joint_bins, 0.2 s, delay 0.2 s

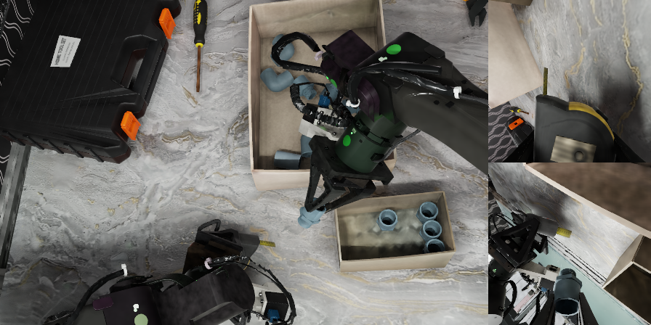R joints 39 115 96 -75 -44 18, 217 15 147, -48 51 -72, 14 -76 -64, 22. L joints -66 52 21 -31 -30 51, 157 155 66, 62 -16 -77, -72 28 -63, 68. Camera -1 -5 868, 35 16 -92, 6 -99 -15

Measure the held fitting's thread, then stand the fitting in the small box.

128 127 126 130 128 129 31 129 132 134 130 131 136 128
